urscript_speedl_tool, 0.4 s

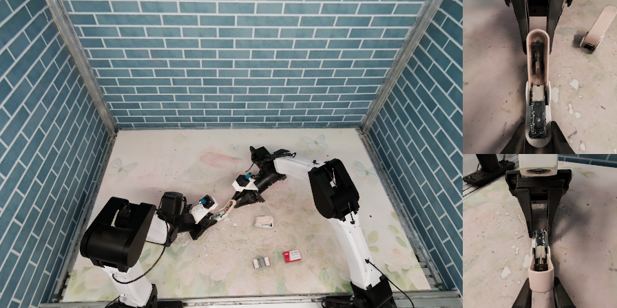R 29 835 476, -78 44 -45, -50 0 87, 22. L -53 864 429, 73 55 41, 50 -1 -87, 27. Camera 880, 1 77 64, 100 -2 0

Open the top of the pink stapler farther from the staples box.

speedl(in_tool([-0.006, 0.000, -0.005, -0.02, -0.03, 0.02]), a=5) # right
rq_move(105) # right
speedl(in_tool([0.002, 0.000, -0.001, 0.01, 0.03, 0.02]), a=5) # left
rq_move(133) # left
